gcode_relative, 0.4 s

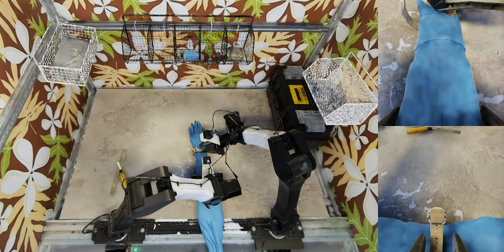R 325 -27 71, -8 85 -52, 99 10 2, 28. L 210 -35 31, 68 8 -73, 10 -100 -2, 83. Camera -118 50 943, 54 -2 -84, -1 -100 1

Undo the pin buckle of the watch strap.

T1 G91 G1 X0.6 Y0.1 Z-0.4 A-0.1 B-0.2 C0.1 S23.4
T2 G91 G1 X0.0 Y0.0 Z0.0 A0.0 B0.0 C0.0 S42.9
